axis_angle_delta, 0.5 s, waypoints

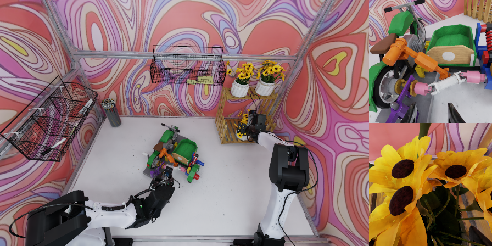R 575 -372 98, 77 -8 -63, -11 -99 -1, 84. L 265 82 107, 93 -17 -31, -25 -94 -24, 33. Camera -90 15 818, 70 -1 -72, 0 -100 2

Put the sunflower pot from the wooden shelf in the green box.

right position: 0.0 0.0 0.4; rotation: -0.78 0.52 0.36 0.7; gripper: 4.3
left position: 0.0 0.0 0.0; rotation: -0.26 -0.66 -0.71 0.7; gripper: 3.1
